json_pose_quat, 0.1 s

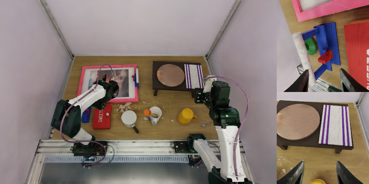R 229 -303 295, 81 -1 -58, 0 -100 1, 34. L 227 297 114, 7 61 -79, -17 -77 -61, 31. Camera -173 16 950, 51 0 -86, 0 -100 0
{"right": {"position": [0.229, -0.303, 0.295], "rotation": [0.006, 0.889, 0.003, 0.458], "gripper": 0.034}, "left": {"position": [0.227, 0.297, 0.114], "rotation": [0.323, -0.942, 0.091, -0.008], "gripper": 0.031}}

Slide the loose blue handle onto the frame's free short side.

{"left": {"position": [0.188, 0.325, 0.131], "rotation": [0.382, -0.924, -0.004, 0.001], "gripper": 0.034}}
